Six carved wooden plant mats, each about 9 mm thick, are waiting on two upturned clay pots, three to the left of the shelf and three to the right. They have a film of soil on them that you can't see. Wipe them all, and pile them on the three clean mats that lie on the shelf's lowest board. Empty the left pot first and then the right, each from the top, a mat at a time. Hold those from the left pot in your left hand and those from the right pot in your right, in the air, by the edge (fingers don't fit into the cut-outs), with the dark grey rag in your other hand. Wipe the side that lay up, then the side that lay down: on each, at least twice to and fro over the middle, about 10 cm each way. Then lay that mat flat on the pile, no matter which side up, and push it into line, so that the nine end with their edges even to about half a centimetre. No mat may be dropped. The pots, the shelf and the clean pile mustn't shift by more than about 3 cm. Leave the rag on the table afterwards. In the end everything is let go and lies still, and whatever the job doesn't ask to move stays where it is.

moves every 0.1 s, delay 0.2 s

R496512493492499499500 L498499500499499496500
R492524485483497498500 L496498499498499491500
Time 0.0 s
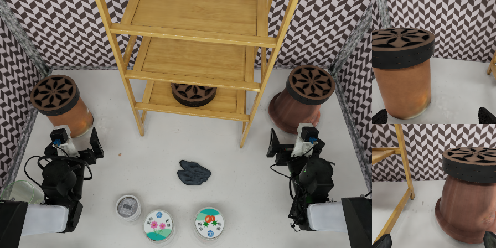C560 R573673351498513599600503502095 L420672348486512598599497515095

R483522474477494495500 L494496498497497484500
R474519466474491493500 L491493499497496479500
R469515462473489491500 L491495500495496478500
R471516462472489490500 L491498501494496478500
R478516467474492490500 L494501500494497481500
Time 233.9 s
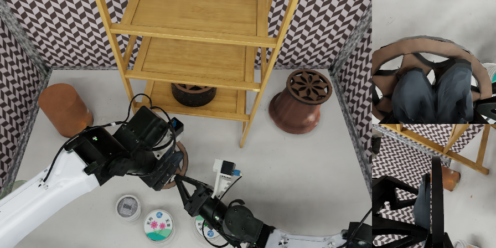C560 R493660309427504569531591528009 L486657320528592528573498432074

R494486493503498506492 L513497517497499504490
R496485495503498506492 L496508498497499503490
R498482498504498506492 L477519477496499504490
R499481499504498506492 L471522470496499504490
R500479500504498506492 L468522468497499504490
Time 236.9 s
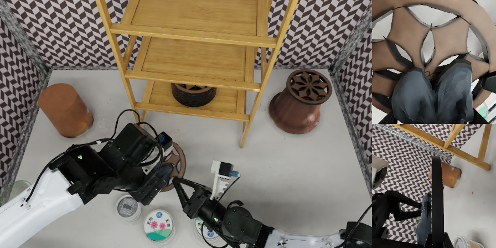C560 R492660309426504567530591528009 L475664307527593526573498432074

R501484500550500462492 L485480486
R501486500557501455492 L483472484501498501490
R501486500561501452492 L482466483
R501487500562501450492 L481467481501498501490
R501487501563501449492 L478472477500498503490
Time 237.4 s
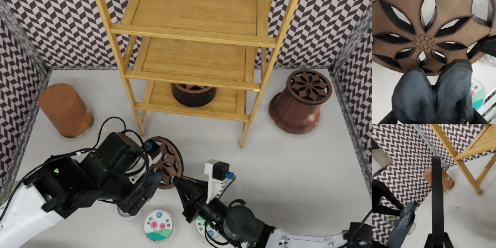C560 R492659309425502567562538568009 L471654303529591528573498432074

R501487500563501449492 L475476475499499504490
R501488500562501450492 L472483472497498505490
R501488501558501453492 L471489472497498506490
R501488501547501463492 L475495476496498506490
R501488501548501462492 L482495484497499505490
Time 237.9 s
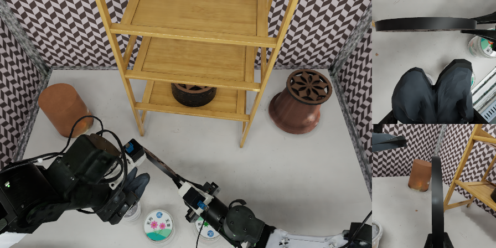C560 R492659309425502566556448565009 L464645295528591529573499432074

R501488501552501459492 L489492492498498504490
R501488501551501459492 L496493499
R501489501546501464492 L500496502500499502490
R502489501538501471492 L502500504
R501489501533501475492 L502500504
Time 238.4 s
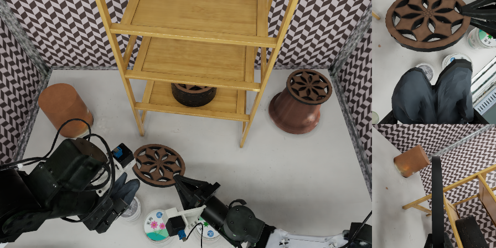C560 R492658309425502566520406526009 L462642294527592528573499432074

R501489501524501484492 L501498503
R501489501527501480492 L502498504501499501490
R502489501533501475492 L503497505502499500490
R502489501536501472492 L504497506
R501490501527501480492 L503498505
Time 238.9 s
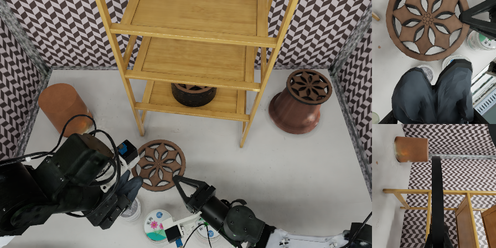C560 R493658309425502566486402487009 L464642295526592527573499432074

R501491501517501489492 L502498503
R501491501509501496492 L500498502
R501491501505501499492 L500498502
R501491501503501501492 L500499501
R501491502503501502492 L499499501
